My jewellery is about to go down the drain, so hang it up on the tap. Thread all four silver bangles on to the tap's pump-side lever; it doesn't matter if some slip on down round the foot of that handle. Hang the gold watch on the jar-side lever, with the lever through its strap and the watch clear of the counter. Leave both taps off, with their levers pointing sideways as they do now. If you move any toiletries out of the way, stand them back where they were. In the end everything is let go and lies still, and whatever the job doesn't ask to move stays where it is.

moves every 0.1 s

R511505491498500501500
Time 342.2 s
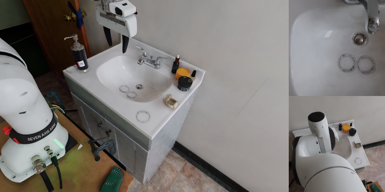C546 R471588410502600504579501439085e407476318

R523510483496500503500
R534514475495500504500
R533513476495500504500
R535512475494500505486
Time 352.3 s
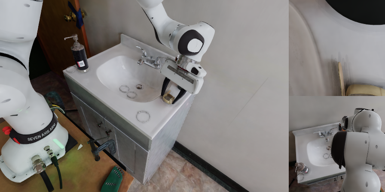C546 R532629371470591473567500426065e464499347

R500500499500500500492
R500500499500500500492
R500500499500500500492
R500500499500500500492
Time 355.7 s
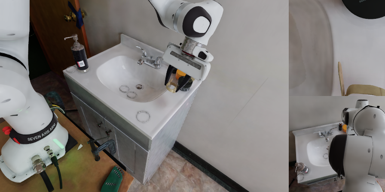C546 R534610373472593475575505435056e457492344

R496474526520481495500
R493478528520481495500
R492483529520480495500
R492486530519480494500
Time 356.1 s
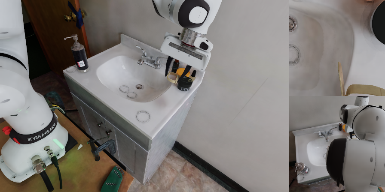C546 R534605381478596485586512451056e453489341

R493488531519480493500
R493489532518480492500
R493489532518480492500
R493489532517480491500
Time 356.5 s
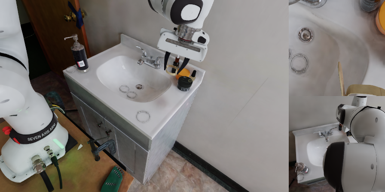C546 R534602393486599498596513476056e449487340

R494490532517479490500
R494490532517479490500
R494490532516480489500
R495490531515480489500
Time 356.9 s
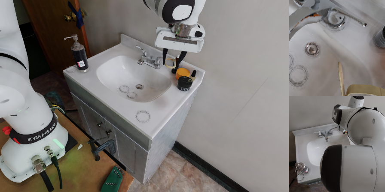C546 R534600404494599510600506499056e447485340

R496491530515480488500
R496492530514480487500
R497493528514480486500
R497494527513481485500
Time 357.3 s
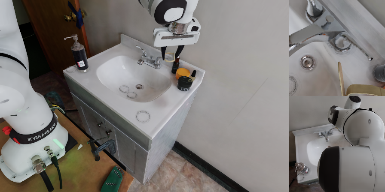C546 R534599416501597523597494521056e446485341

R498495525513481485500
R498497523512481484500
R499498513509487488500
R501502510508488488500
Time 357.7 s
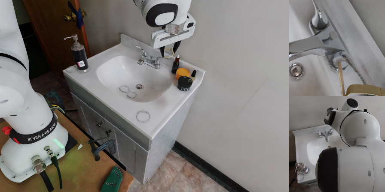C546 R533599424507594533590479538056e446485342

R503505508507489488500
R504506508507490489500
R504509505506492490500
R504509503505494491500
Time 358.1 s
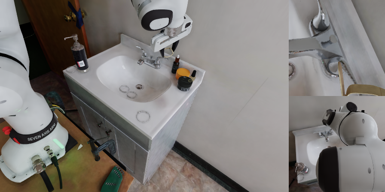C546 R533601428511591540583469547056e447486342

R505509500504495492500
R504509499504496492500
R504509499504496492500
R504509498504496492500
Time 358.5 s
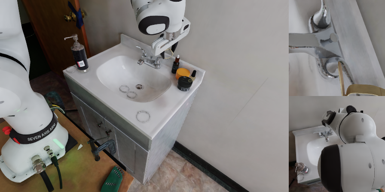C546 R534603429514589543577463551056e449487343

R504506497503498494500
R504503495502500496500
R503501494502501497500
R503499494501502497500
